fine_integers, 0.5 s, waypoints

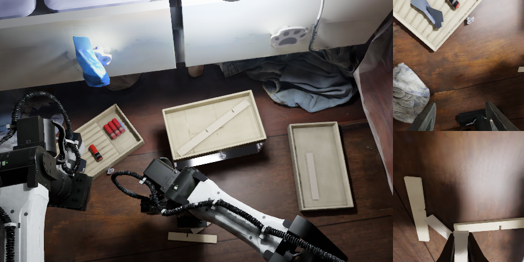R 258 17 43, -3 -4 -100, 99 -11 -2, 16. L 306 266 180, -1 0 -100, -26 -97 0, 60. Camera 143 26 967, 32 -5 -95, -14 -99 0
25781,1695,4255,23311,20885,-739,1605,30600,26558,17977,31138,-4083,-99,5956

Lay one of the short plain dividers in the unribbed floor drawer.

25942,1830,5336,23509,20880,-312,980,30604,26546,17969,31131,-4095,-88,6032
